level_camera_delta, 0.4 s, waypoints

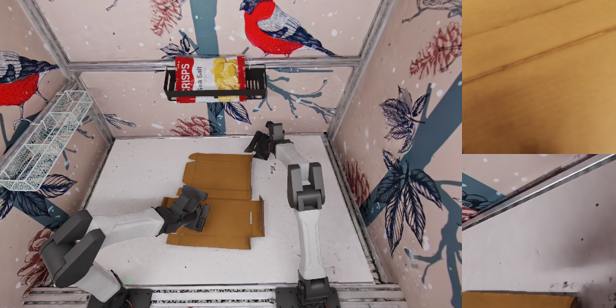R 75 837 712, -47 64 61, 77 63 -6, 53. L -155 872 393, 26 79 55, 91 -1 -42, 60. Camera 887, -1 76 65, 100 2 0

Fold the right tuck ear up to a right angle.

R497504497497500501501 L495506494497501502499
